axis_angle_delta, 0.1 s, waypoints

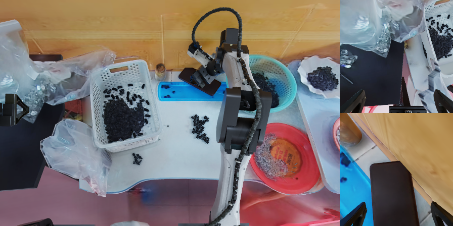R 567 -222 40, 39 40 -83, 75 -66 4, 93. L 273 272 297, 45 0 -89, -2 -100 -1, 93. Camera 40 -101 728, 46 0 -89, -1 -100 0

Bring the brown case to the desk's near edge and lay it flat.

right position: 0.1 0.5 0.1; rotation: 0.77 -0.37 0.52 2.1; gripper: 9.3
left position: 0.0 0.0 0.0
